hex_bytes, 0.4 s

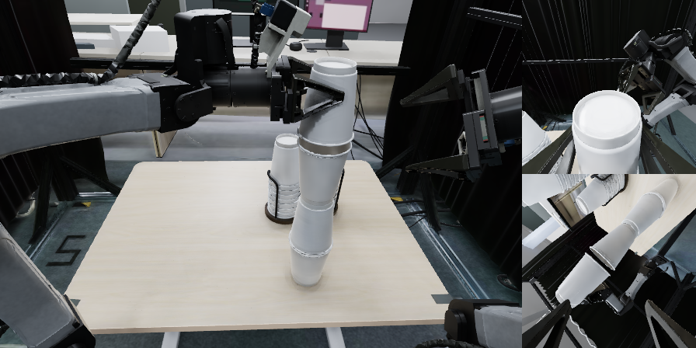R 207 187 381, -77 47 44, -3 66 -75, 92. L 103 150 453, 100 0 0, 0 1 -100, 69. Camera 571, 1 56 83, 100 -2 0

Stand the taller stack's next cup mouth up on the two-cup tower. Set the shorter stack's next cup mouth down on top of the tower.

8018018067FD8008070007F57F7805800800800468
